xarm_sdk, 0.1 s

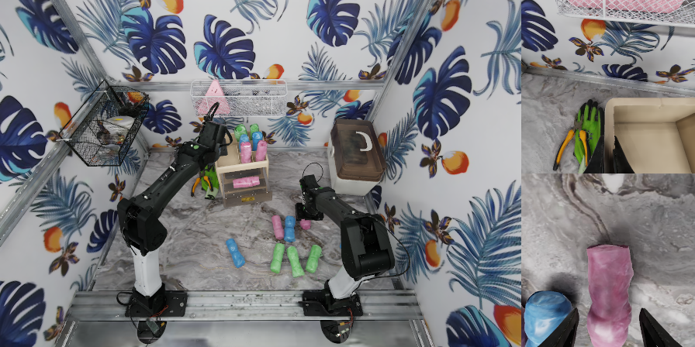R 319 -250 45, 21 0 -98, 1 -100 1, 59. L 520 129 274, 81 15 -57, 18 -98 -1, 8. Camera -116 -58 886, 62 0 -78, 0 -100 0
right.set_servo_cartesian([319.4, -249.8, 45.1, 179.7, -12.3, 0.7])
right.set_gripper_position(529)
left.set_servo_cartesian([520.1, 128.9, 274.2, -179.3, -55.1, 9.9])
left.set_gripper_position(72)

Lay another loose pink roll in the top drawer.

right.set_servo_cartesian([331.8, -249.9, 24.2, 179.7, -13.9, 0.2])
right.set_gripper_position(538)
left.set_servo_cartesian([521.0, 131.0, 273.2, -178.6, -54.9, 9.2])
left.set_gripper_position(0)
